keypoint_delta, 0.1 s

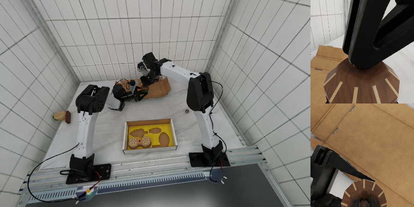R -70 519 631, -42 81 40, 73 4 68, 12. L -74 581 627, 92 -1 38, 38 -4 -92, 48. Camera 675, 0 75 66, 100 0 0

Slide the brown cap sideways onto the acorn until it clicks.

R499499499506499508489498493 L501496500497501506507497486
